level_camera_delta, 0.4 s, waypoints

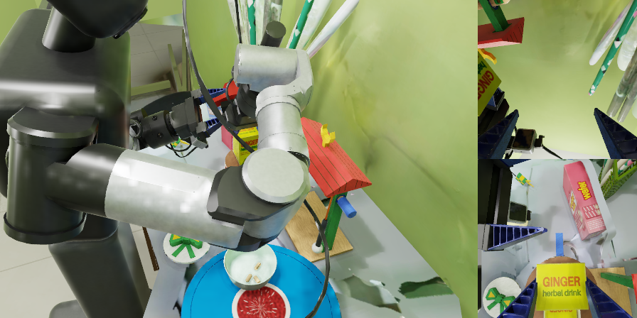R 18 559 726, -17 83 54, 95 0 30, 54. L -30 543 822, 94 -31 11, -17 -17 97, 90. Camera 851, 0 67 75, 100 0 0

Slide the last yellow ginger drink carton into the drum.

R500523499499500500459 L500500500500500500499
